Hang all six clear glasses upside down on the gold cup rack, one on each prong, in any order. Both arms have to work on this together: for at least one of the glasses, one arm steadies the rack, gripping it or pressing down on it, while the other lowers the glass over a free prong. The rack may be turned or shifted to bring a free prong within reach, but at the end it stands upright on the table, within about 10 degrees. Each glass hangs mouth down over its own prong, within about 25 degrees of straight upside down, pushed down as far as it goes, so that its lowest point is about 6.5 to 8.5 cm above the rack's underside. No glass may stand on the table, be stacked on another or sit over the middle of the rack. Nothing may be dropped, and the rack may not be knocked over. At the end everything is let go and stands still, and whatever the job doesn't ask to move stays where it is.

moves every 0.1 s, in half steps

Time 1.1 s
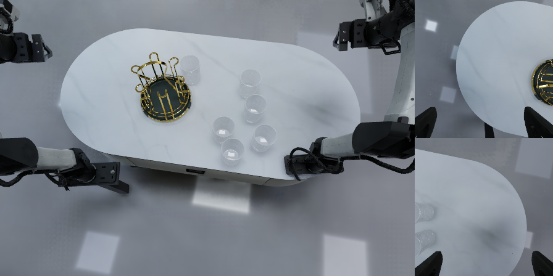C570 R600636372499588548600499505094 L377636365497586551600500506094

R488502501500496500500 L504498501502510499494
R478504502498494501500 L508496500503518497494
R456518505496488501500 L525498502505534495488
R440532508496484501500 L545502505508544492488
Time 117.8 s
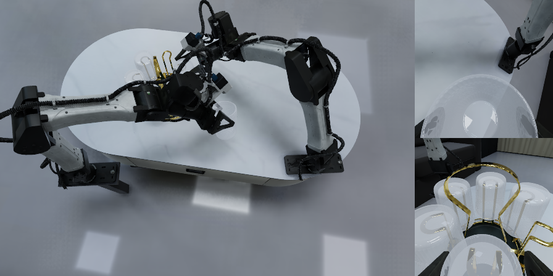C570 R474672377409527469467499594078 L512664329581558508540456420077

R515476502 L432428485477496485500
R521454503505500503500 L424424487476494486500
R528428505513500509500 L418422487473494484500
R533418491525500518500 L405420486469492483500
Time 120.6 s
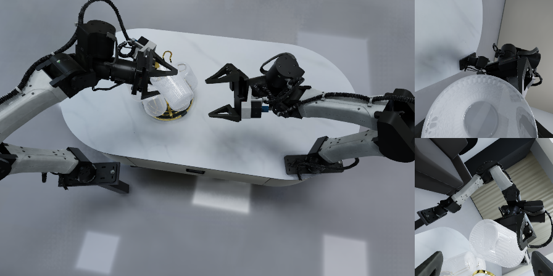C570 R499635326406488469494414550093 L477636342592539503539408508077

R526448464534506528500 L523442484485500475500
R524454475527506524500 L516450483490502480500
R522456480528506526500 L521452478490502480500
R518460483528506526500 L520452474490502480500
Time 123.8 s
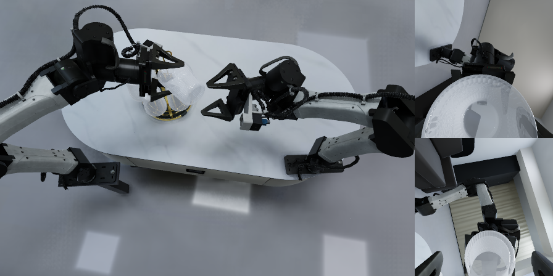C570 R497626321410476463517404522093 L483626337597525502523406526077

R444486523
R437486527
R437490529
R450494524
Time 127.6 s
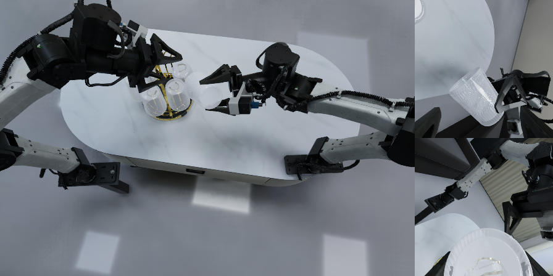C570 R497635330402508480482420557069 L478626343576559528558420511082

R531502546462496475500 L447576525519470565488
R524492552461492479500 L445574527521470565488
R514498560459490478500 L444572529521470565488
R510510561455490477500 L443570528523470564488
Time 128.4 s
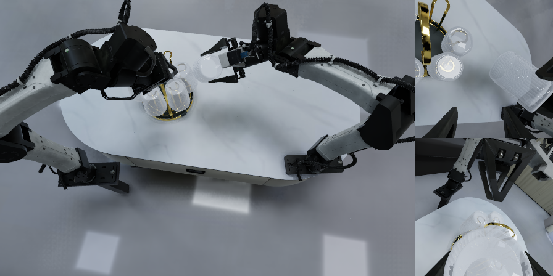C570 R497637353405525483472447580069 L473637347542575551583446512048

R502490547464488491500 L448552522518480551500
R502492545460488490500 L447552526520480553500
R500490537463486493500 L447546525519480549500
R501492543461488494500 L445546527520478553500
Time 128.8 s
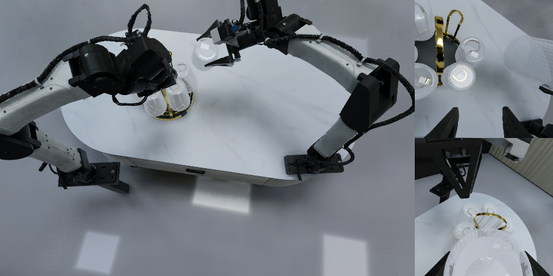C570 R494637365406530482471459587069 L472642349528576558590458512047

R501492541457488493500 L443548528523478554500
R501490529462488496500 L446542523520480551500
R504490522462488496500 L444540523519480549500
R506492513460488496500 L442536522519480549500
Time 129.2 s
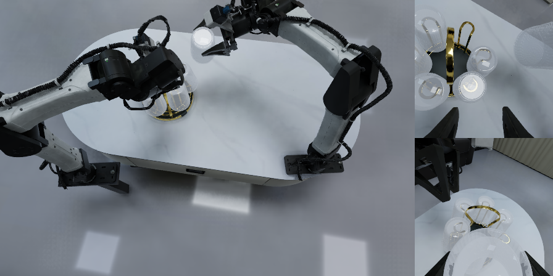C570 R492637375408534480470472591069 L470647352514575565594470514047

R504488514461488500500 L444534521519480549500
R507490504466488503500 L446530516516482543500
R510492499463488502500 L448524516515484542500
R509488496466488503500 L448518516517484539500
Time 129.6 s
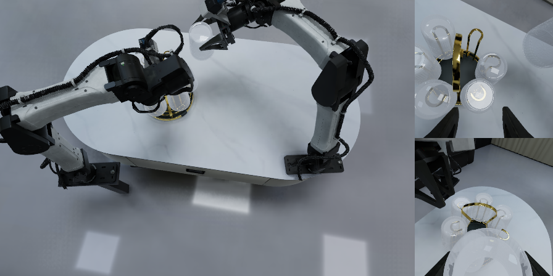C570 R491638380409536478470481593069 L469650354503572569596479517047

R507486496466490505500 L450516513517484539500
R509488496466490505500 L452516513515486540500
R509488496466490505500 L453512510514486538500
R507490496464490505500 L452510513517486539500
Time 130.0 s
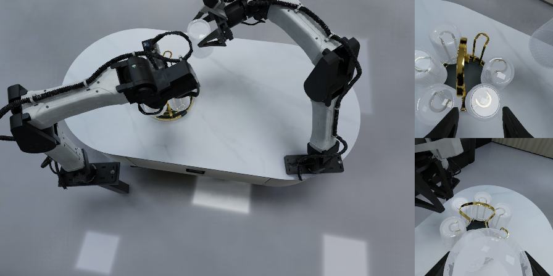C570 R490638382410537477470488595069 L468652355495569572597486520047

R508494492462492504500 L450510515518486543500
R511492487464490505500 L452510513515488540500
R512488484469490508500 L455506508511490534500
R512484482474490511500 L456500505510492528500
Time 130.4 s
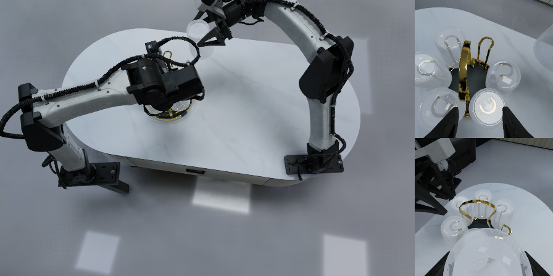C570 R489640383411539475471495596069 L467654356489566574597491523047

R512480482476490512500 L457496503509494527500
R512480482478488512500 L459498503509494527500
R512480482479488514500 L459498503507494527500
R510480483483490513500 L461500502507496525500
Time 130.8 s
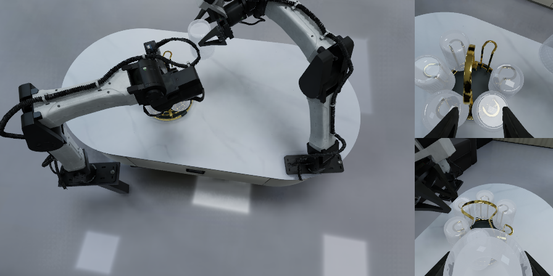C570 R490639383411538474471498596069 L466653356486564575597493524047

R506484482485490512500 L468502502504496522500
R501488479488490509500 L475500500502498516500
R499492482492490508500 L483504498499500513500
R498496486493492506500 L489504499498500507500
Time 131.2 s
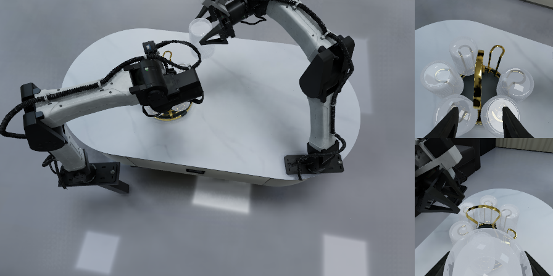C570 R491637382410533470469501595069 L463653357480561577597500525047

R499500490495496503500 L494504500
R498504494 L498504499
R499504498 L500504500
R498494501 L500504500
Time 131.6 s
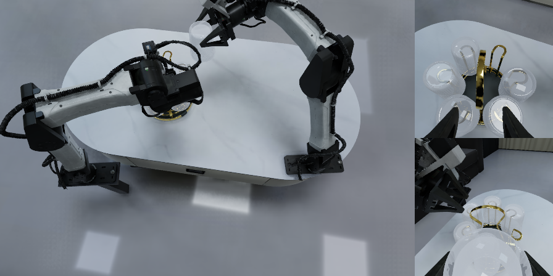C570 R491638381411531467467505594069 L462653357479561576597501525047

R498492501 L500504500
R498492501 L500504500
R498492501 L500504500
R498492501 L501504498
R501492502 L501504498
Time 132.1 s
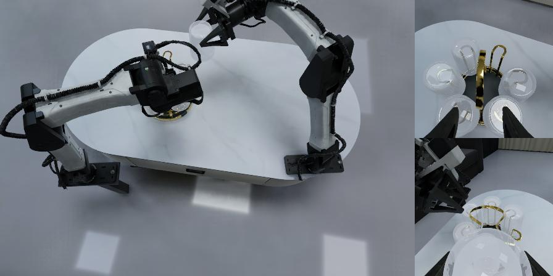C570 R491638381411531467467505594069 L462653357479561576597501525047

R500492500 L501504498
R500494500 L500504500
R500494500
R502494499
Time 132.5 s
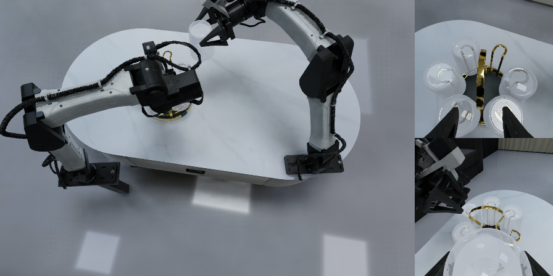C570 R491638381410531467467504594069 L462653356479561576597502525047

R502494499
R502496499
R502496499 L499520513499504498500
R502496499 L495540526500506500500
R499496498 L491548546501506498500
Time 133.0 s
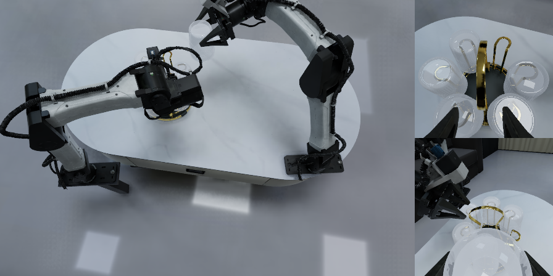C570 R491638381410531467467504594069 L461661358476562575597508524047

R499496498 L493528560505504488500
R502496499 L499506565507502481500
R502496501 L505496557509504481500
R502496499 L509488541508504483500
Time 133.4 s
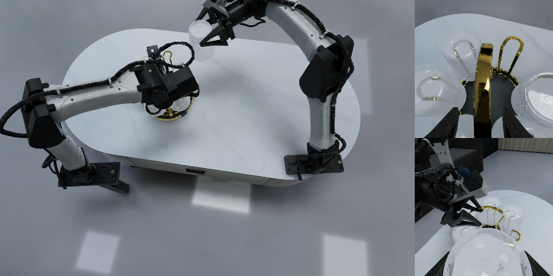C570 R491638381410531468467504594069 L458668366476562574597508524047

R499496498 L509486533509504485500
R500496500 L508488529507504486500
L504486522505502488500
L504482514503502489460
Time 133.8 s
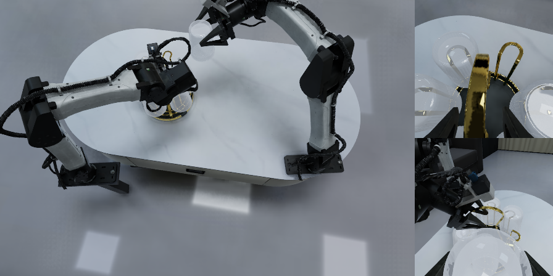C570 R491638381410531468467504594069 L458670370478562575597506523038

L506480507503502489460
L503480505504502491472
L503480505504502491493
L503478503505504495495
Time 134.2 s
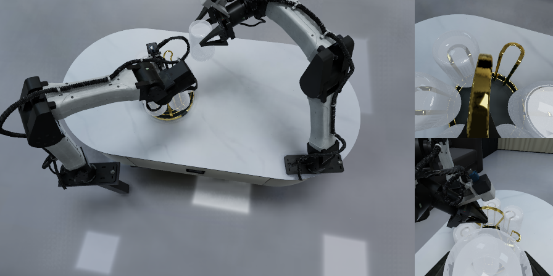C570 R491638381410531468467504594069 L458670370479562575597504524006

L503480503503504495495
L503480503503502495495
L503480503503502495495
L502480501503502495495
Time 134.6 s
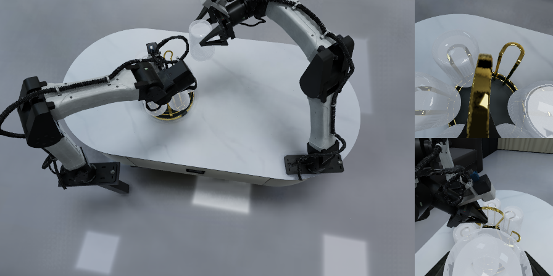C570 R491638381410531468467503594069 L458670370480563575597504523006

L502480501503502495495
L502480501505500497495
L502480501505500497495
L501480502505500497495
L499480504505508497495
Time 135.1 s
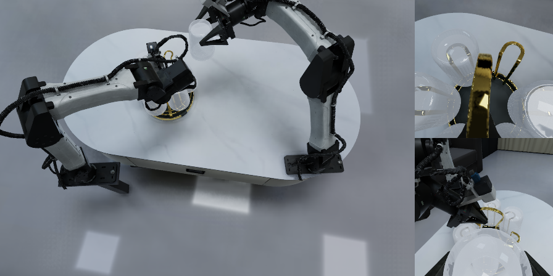C570 R491637381410531468467503594069 L458670370481564575598504522006

L499480502505516497495
L499480502507528496495
L503478505507538496495
L506476509507544496495
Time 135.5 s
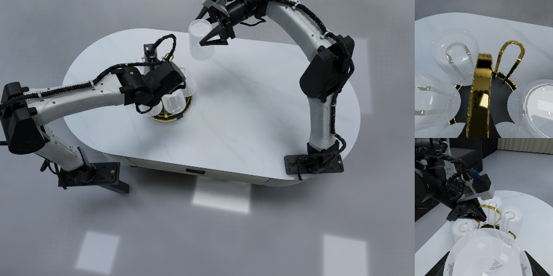C570 R491637381410531468467503594069 L456670368492565576600504507006

L514476513509548494495
L521478515509550494495
L527476516508554492495
L533476516508556492495
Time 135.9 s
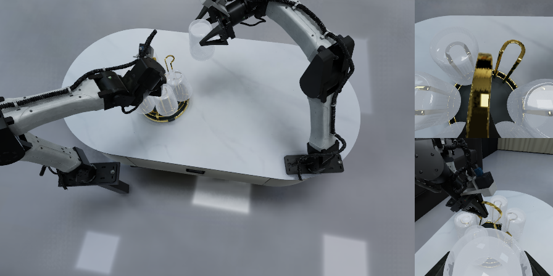C570 R491637381410531468467503594069 L453670369508566575599505486006

L537476513508558490495
L540478512510560489495
L544478509509562487495
L548476508509564487495
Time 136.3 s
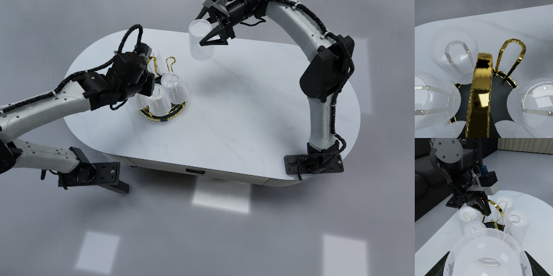C570 R491637381410531468467503594069 L450670370523567570593504465006

L551476505507566486495
L553480505507566486495
L552482503508564483495
L552484503508560483495
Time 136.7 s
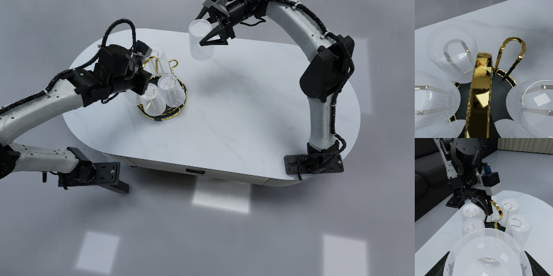C570 R491637381410531468467503594069 L450671371538568562583504445006

L554486500508554483495
L554486500507542481495
L552486501507532481495
L548486502506522482495
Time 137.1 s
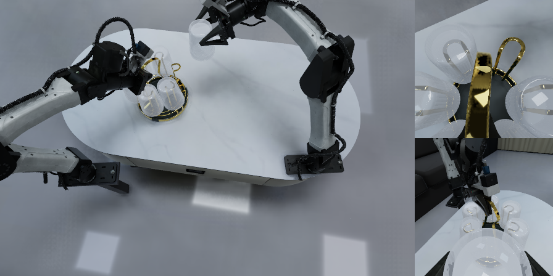C570 R491637381410531468467503594069 L451671370547568556575503434006

L545486505506518482495
L543486505506516482495
L543486507506516482495
L541486508506514482495
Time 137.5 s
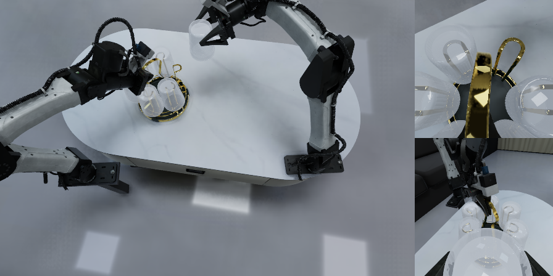C570 R491637381410531468467503594069 L452670370549568555573503431006

L537486509504510484495
L534488510504508484495
L529488509503504487495
L523488508503502489495
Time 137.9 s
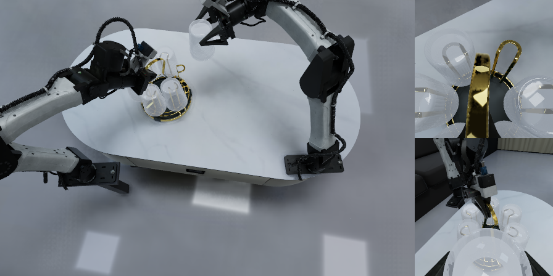C570 R491637381410531468467503594069 L455670371554565553569501428006

L514490507502500491495
L507492504500498494495
L503492503
L501492502
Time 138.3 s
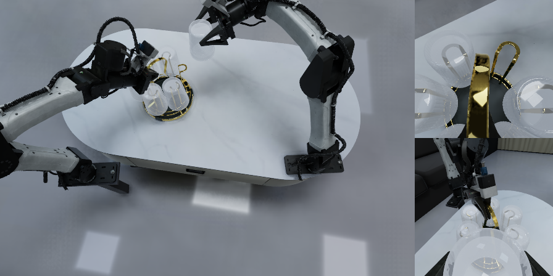C570 R491637381410531468467503594069 L456670371556564553569500427006

L501492502
L501492502
L501492502
L501494502
L499494502
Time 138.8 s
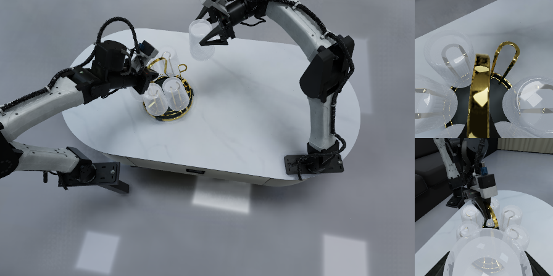C570 R491637381410531468467503594069 L456670371556564553569500428006

L499494502
L499494502
L499494502
L499494502
R484508494501500498500 L500498500500498500504
R468512488 L500502500500500500500
R455520485503500497500 L500500500
R439526479505498497500
R437532482
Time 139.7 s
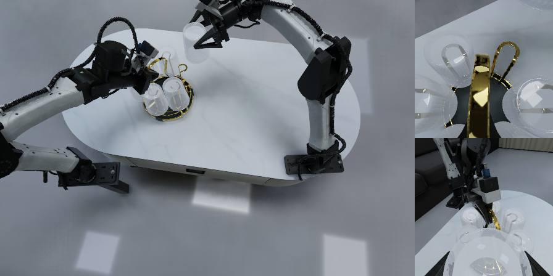C570 R485638378411532467466503594069 L456670371556564553569500428006

R441536487
R452546500
R463554508
R468556513
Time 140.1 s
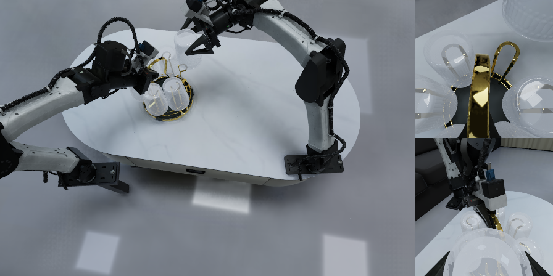C570 R480641376412533467466503594069 L456670371556564553569500428006

R470556510
R472554510
R475552507
R477552508
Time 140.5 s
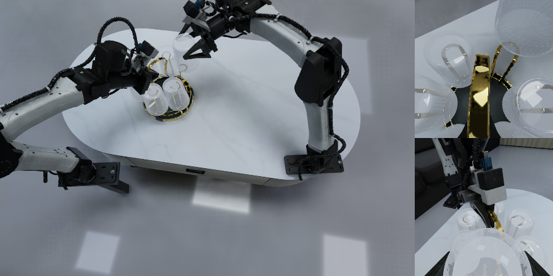C570 R478645376412533467466504594069 L456670371556564553569500428006

R479552508
R479562508
R478574504
R476588502 L499502498
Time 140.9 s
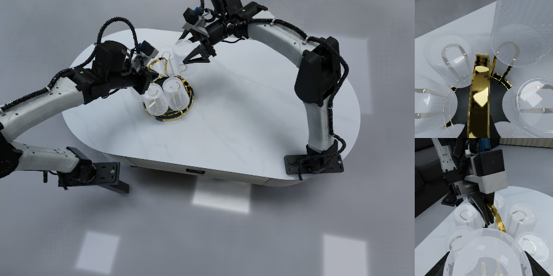C570 R477652376412533467466504594069 L456670371556564553569500428006

R476596502 L499504498
R480602503 L501504498501502502500
R483598507 L501506496
R484594508 L501506496
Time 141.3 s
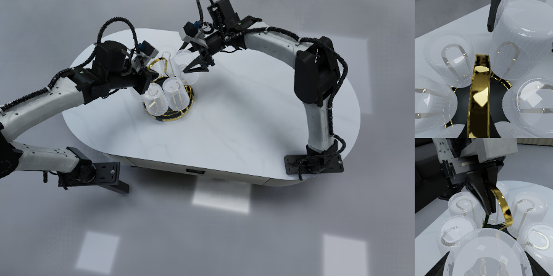C570 R477662375412533467466504594069 L456670371556564553569500428006

R486592510 L501506496
R488582509 L499506496
R487572507 L501506496
R489556505 L499506496
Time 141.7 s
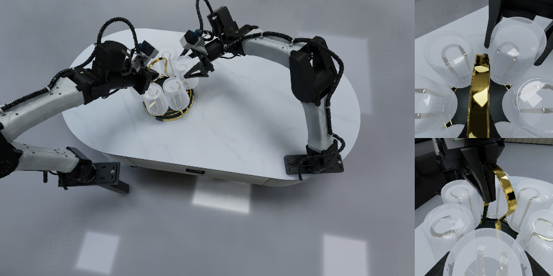C570 R476669376412533467466503594069 L457670371556563553569500428006

R489546505 L499506496
R491542504503502497514 L499506496
R492542502501502498509 L497506497
R492544502501502496505 L497506497
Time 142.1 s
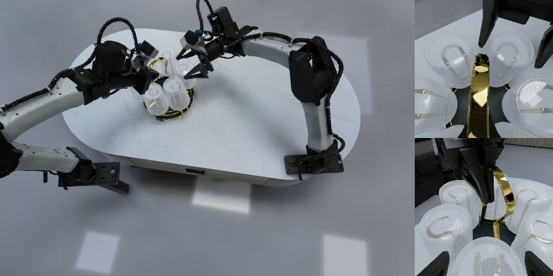C570 R476669376411532468466500594079 L457670371556563554569500428006

R494546502 L497506497
R496548499496502493500 L497506497
R497548497496502491500 L497506497
R499538498496502493500 L497506497
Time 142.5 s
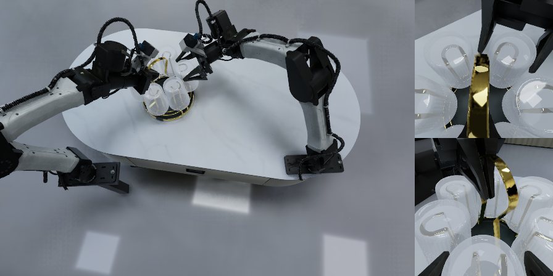C570 R475673376411533468466501594078 L457670371556563554569500428006

R501520502 L497504497
R501504504 L498500499
R503488505 L498500499498500501540
R507480504 L498500499498500501540
